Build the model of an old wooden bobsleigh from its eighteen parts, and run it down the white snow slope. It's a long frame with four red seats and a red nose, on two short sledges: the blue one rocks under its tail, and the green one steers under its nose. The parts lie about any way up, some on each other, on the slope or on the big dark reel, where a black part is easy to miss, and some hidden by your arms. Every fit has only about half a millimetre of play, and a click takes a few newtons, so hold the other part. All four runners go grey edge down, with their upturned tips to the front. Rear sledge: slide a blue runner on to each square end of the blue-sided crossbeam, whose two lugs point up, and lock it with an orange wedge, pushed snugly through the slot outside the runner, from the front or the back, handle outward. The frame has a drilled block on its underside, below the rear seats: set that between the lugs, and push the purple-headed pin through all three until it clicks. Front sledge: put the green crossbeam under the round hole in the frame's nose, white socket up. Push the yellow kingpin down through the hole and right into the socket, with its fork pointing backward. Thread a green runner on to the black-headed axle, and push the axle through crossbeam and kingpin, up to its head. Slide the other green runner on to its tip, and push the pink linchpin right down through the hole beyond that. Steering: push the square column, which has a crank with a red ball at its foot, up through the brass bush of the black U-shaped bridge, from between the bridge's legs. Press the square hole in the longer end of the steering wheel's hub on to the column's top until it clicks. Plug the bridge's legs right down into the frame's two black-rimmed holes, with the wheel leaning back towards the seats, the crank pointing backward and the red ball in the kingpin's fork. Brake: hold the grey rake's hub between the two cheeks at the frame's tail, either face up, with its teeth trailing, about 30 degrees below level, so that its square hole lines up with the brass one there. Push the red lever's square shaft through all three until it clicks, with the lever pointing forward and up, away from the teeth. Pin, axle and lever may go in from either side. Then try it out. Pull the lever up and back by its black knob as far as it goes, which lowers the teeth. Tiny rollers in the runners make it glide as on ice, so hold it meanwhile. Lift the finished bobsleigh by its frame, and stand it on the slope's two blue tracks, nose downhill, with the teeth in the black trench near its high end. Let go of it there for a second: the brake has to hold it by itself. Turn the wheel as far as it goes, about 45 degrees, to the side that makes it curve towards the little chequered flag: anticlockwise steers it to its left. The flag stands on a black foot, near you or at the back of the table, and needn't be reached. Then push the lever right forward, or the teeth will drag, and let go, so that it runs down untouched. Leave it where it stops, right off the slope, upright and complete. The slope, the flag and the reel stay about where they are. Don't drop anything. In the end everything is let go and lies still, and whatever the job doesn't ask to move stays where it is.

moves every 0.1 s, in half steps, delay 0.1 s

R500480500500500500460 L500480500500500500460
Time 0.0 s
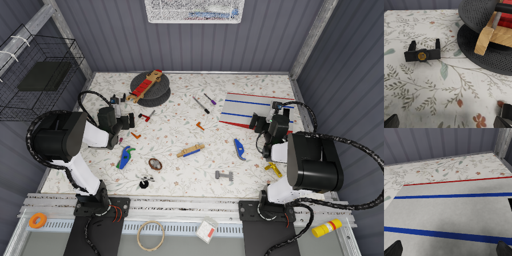C556 R577684391508534594599510488093 L415696404496546589600504502093

R500462500500500500460 L500460500500500500460
R496438502496500500460 L510434502498502498460
R494418508494498500468 L520410507496504498467
R486436507478496501479 L540416502484508497478
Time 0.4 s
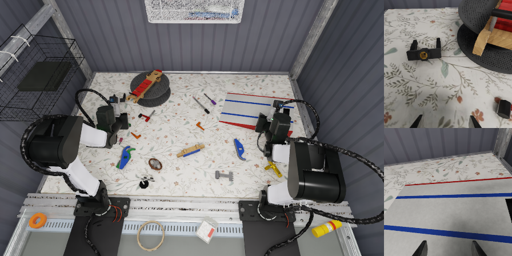C556 R576681390508536593599510488044 L415694403496549587600504502044

R476472495458494502494 L560438489470510493493
R469504475444492503500 L568464463456512494500
R466516457438492501500 L563478443448510496500
R478516455452494498500 L540488446458506498500
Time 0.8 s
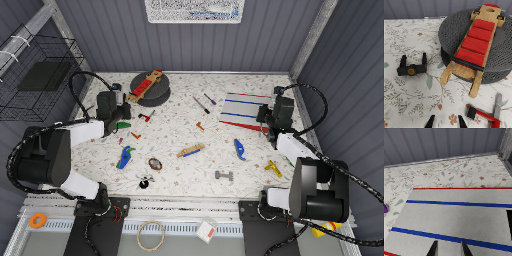C556 R574670393505545589599510489022 L423680404502554584600502496022

R480506447456494498500 L531482437462504500500
R481496439456494498500 L527476429462504500500
R479484445462494498500 L529464433466504500500
R479472439464494496500 L525450429470504501500
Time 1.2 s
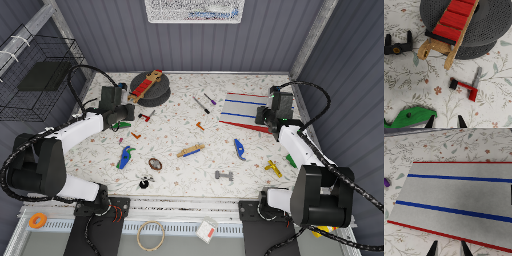C556 R570671385502566575599508490022 L430677395507571570600500490022

R481478427462494496500 L520452419470504501500
R482478419460492496500 L518454409468504503500
R484474413462492496500 L512452405468504503500
R486474413464492496500 L504456408470502505500
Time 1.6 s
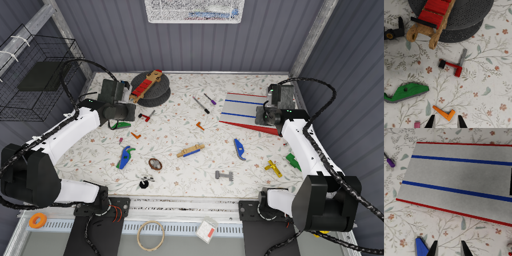C556 R567667377501578563600505492022 L435670385509580559599499486022

R488478416468494495500 L498462412472502505500
R493484434474494495500 L495474432478500505500
R493488444478496495500 L493476442482500505500
R496486450482496497500 L494478448486500505500
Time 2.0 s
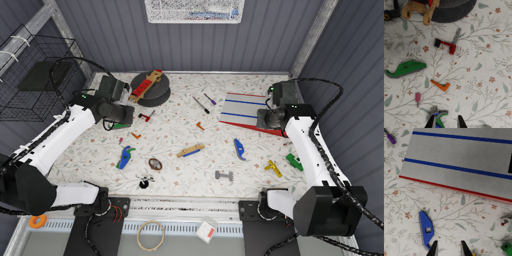C556 R566664368500586552600503494022 L436665375508587549599499485022

R494482456486496497500 L496474454490500502500
R496480462488496497500 L496470460492500502500
R496478466492496496500 L495470468494498502500
R497482476494496498500 L497476476
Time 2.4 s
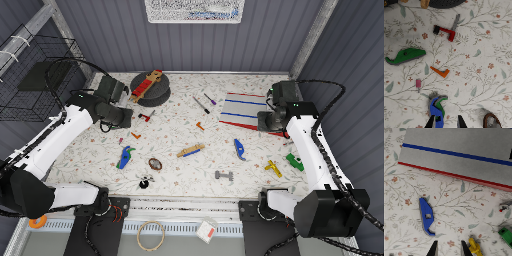C556 R565663363500589546600502495022 L435664369508589544599500484022

R497484476494496498500 L495478476
R497482478494496498500 L495478476498500502500
R497480476496496498500 L495474476
R497480476496496498500 L495474478498500502500
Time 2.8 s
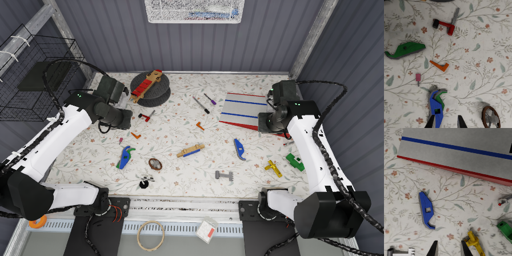C556 R565663360500590543600502495022 L435663366507591542599500484022

R497484480 L495476482
R495484486 L495480488
R496486490 L496482490
R496486492 L498482492
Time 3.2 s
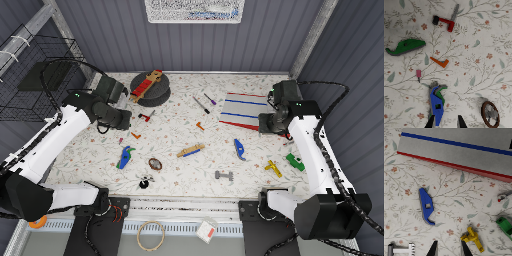C556 R565662358500591541600501496022 L435662364507591540599500483022

R498484492 L498482494
R498484492 L498480494
R500488494 L498484496
R500494494 L496490498
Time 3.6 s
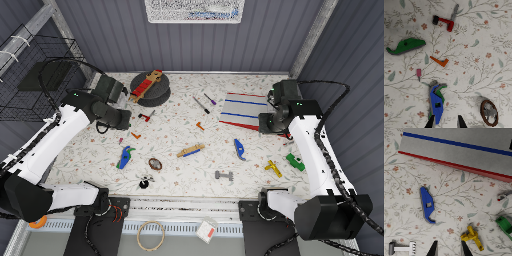C556 R565661358500591541600501496022 L435660364507591540599500483022

L496498498
hold
hold
hold
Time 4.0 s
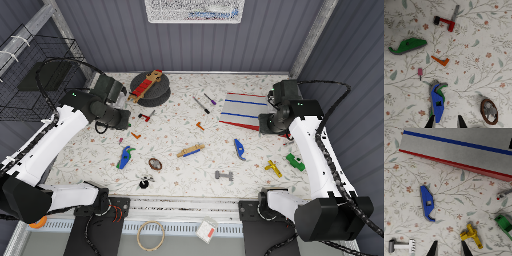C556 R565660357500591541600501497022 L435660363507591541599500484022

hold
R494504506494498500531 L516504505498508500521
R490510510490496502531 L533508511498516500521
R485522515480496501516 L557516515496528502511
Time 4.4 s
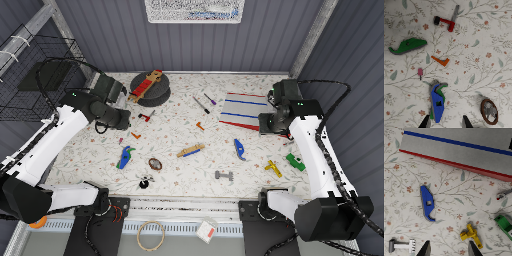C556 R565660357500591540600501498045 L435660364507591541598500483037

R481536515474494501500 L573526519494536502500
R477542513470494501500 L587528522494544502500
R476542511468496501500 L593528522496546500500
R482532507474498503500 L577520519498540498500
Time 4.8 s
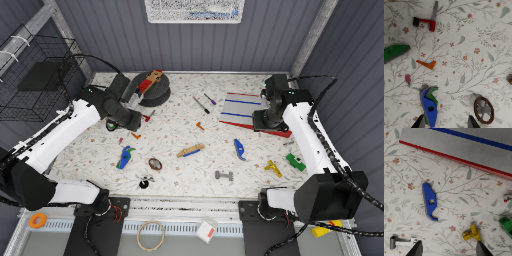C556 R562664360499595531600500501053 L443663365509593535595502470042

R482532505474498503500 L579522512498540498500
R482536501472498501500 L582526508498542498500
R480536501474498503500 L578524506498538498500
R478540499470498501500 L580530502498540498500
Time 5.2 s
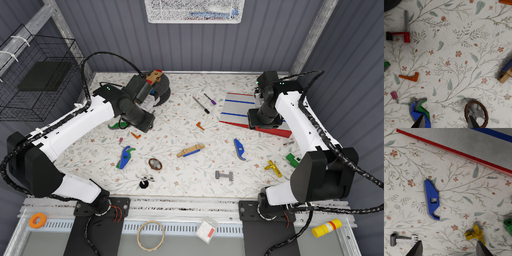C556 R560668363499598520600500505053 L455667366513594531588503452042

R478542497470500501500 L584532500498540498500
R480538495472500501500 L580530500498538496500
R480542491470500501500 L582536494498540496500
R480544491468500501500 L584538490496540496500
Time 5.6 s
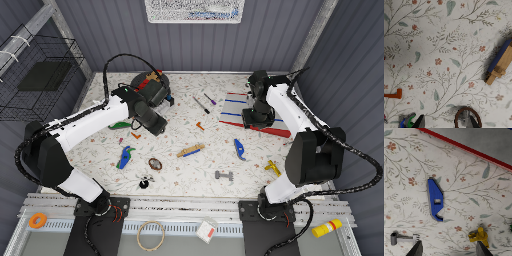C556 R556674365500600507600499509053 L467672365517595525576503435042

R480542491470502501500 L580534488498538496500
R479546487468502501500 L583540486496540496500
R479548483468502499500 L581544482496540498500
R479546483468500499500 L579542480496538498500
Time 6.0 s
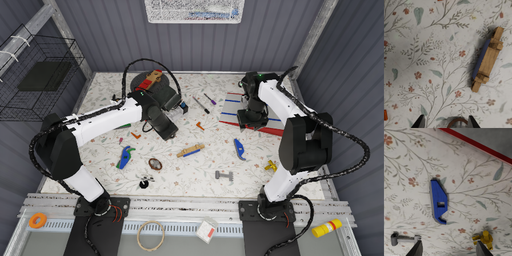C556 R553679367501600496599500511053 L477678363520596520564503423042

R479550479468502499500 L577548476496538496500
R483550475468502499500 L569548477496534496500
R487546475470502499500 L563546479496532496500
R491534474476504499500 L547534486498524496500
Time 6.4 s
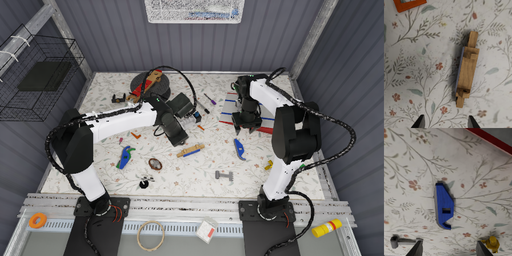C556 R550686367502599486599500514053 L487685359521597514550502414042

R493532474480504499500 L538532490498518494500
R495532472482504499500 L532530493498514494500
R497538472482504499500 L530538493496512494500
R497540472482506499500 L524542489494512498500
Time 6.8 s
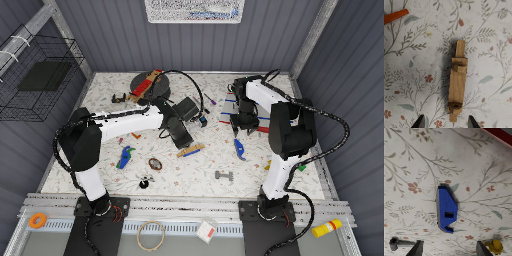C556 R549689367503598482599500515053 L492688359523596514544502410042

R499540470482506499500 L519540487494512498500
R499534468482506499500 L513532487494510498500
R500534466484506501500 L509532488494508498500
R500536466484506501500 L505536488494508498500
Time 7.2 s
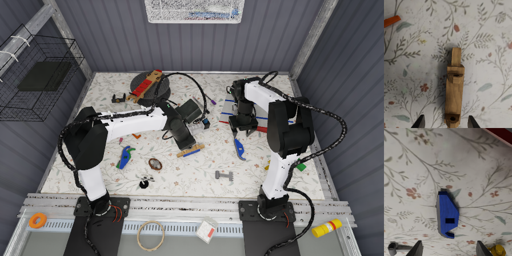C556 R549692368503598481599500514053 L494691359524596513542502409042

R502538464484506501500 L503544486494506500500
R503536468486506501500 L501546484492506502500
R501530470486504499500 L501542484492506502500
R501524470484504499500 L501534486492506500500
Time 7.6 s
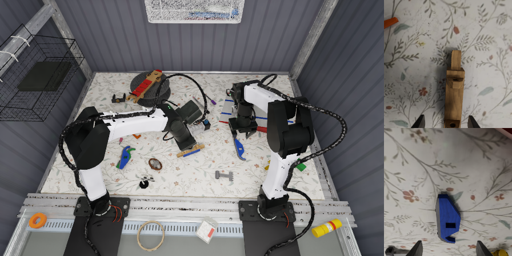C556 R549694367503598481599500514053 L495693359525596514542502409042

R501520470484504499500 L499530484494506500500
R503520470484506499500 L499530484494506500500
R503520470484506499500 L497528484492506502500
R503520470484506499500 L499526484492506502500
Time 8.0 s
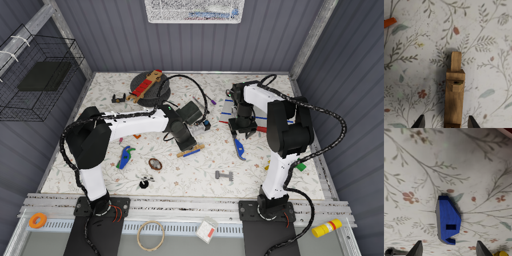C556 R549695367503598481599500514053 L495694359525596514542502409042

R503516470486504499500 L499522486494506502500
R503510476490504500500 L497518488496504500500
R501502484494502500500 L500508494
R502498492
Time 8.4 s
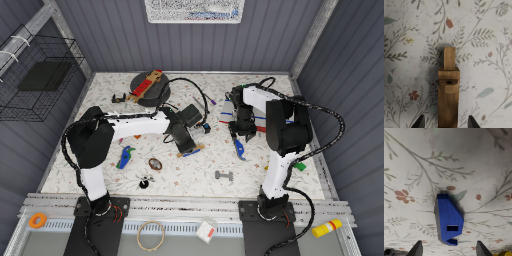C556 R549698364503597476599500513053 L495697357524596510540500408042

R502498496 L502496502
R502498498 L502496502
hold
hold
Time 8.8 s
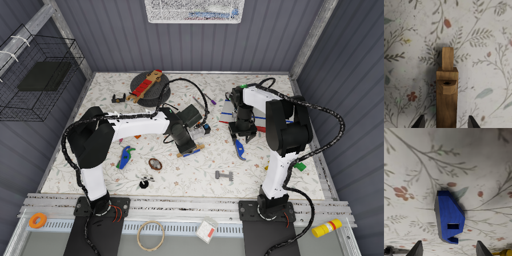C556 R549697363503597475599501512053 L495697357525596510539499408042

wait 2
R504508498 L500508504
R506518494502500498500 L500518508498498500500
R506518494 L504524506
R502512504 L506530502
R501510512508500500500 L506530500
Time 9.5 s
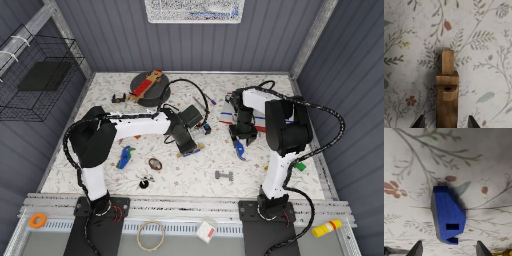C556 R549699360503596472599500512053 L496699358525596510539499408042

R501516512508500500500 L504528502
R502514508506500500500 L502522500
R502516508506500500500 L500522498
R502518510506500500500 L500520498
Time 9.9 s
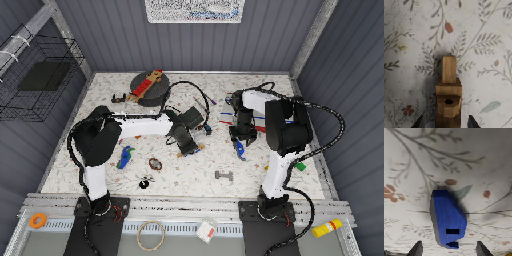C556 R550701360503596472599500512053 L497701358526596510539499408042

R500518508506500500500 L500520496498500500500
R500518508506500500500 L498520496
R500522508506500500500 L498516496
R500518508 L498514496
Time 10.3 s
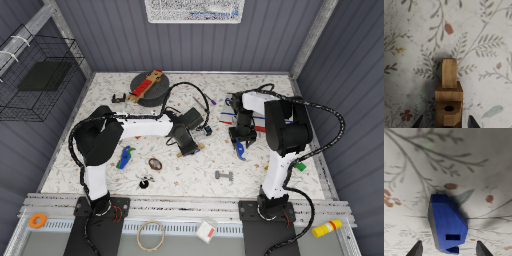C556 R550703360503596473599500512053 L497703358526596510539499408042

R500514510 L498512496
R500510510 L496512496
R500510510 L496512494
R500508508 L496512494
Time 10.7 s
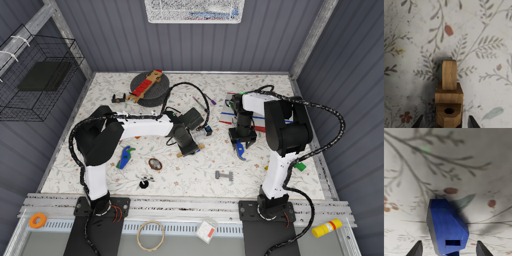C556 R550704360503596474599500512053 L497703359527596510539499408042

R500508508 L496510494
R502506506 L498506496
R502506504
R502502502
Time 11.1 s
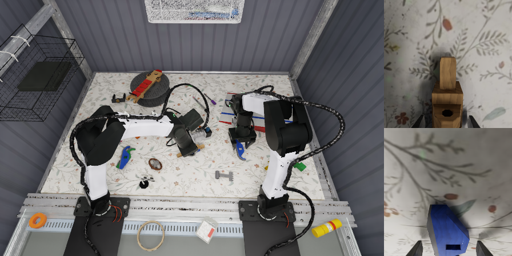C556 R549705360503597475599500512053 L497704358526596509539499408042

hold
hold
hold
R500500500500500498460 L500500500500500502460
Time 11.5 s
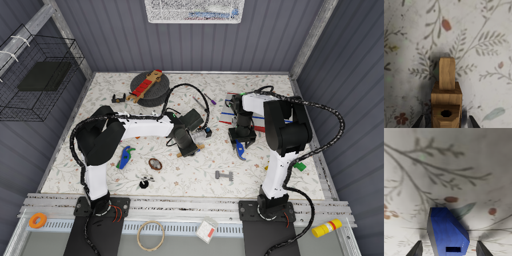C556 R549705361502597475599501512053 L497704358526596509539499408042

R500500500500500498460 L500500500500500502460
R500500500500500500467 L500500502500500500479
R500500500500500500469 L498498502500500500479
R500500500500500500469 L500498502500500500479
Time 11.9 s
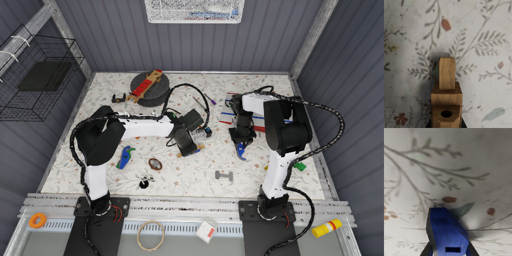C556 R550705361503597475599500512032 L497704358526596509539499408022

R500500500500498500469
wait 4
R500482500 L498482500
R500466498 L498466500
R490460508506494506490 L488460507496496502490
R479456521515490511490 L483456513494494500490
R464456536527482517490 L473456515492494500490
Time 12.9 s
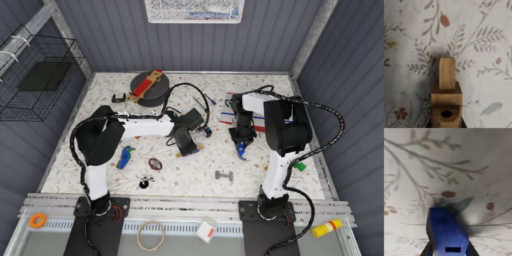C556 R550704360503597474599500512032 L496703357524597508539498408022

R452456546537476522490 L463460518488492501490
R439456557543470526490 L459458516488492499490
R437458559545468528490 L460454512488492499490
R434458555545468528490 L460454508486494497490
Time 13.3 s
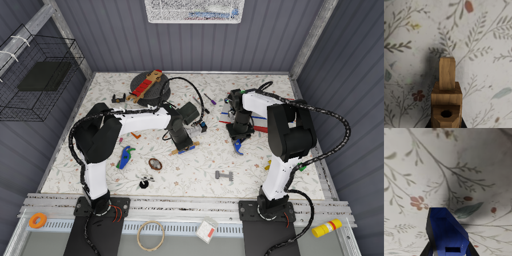C556 R546700365499599486598504520032 L491701360521598503544493410022

R434456553547466528490 L462448508488494497490
R430450555549466528490 L462446508488494495490
R430444555549464528490 L462446504488494495490
R428438555551464528490 L464446502486494493490
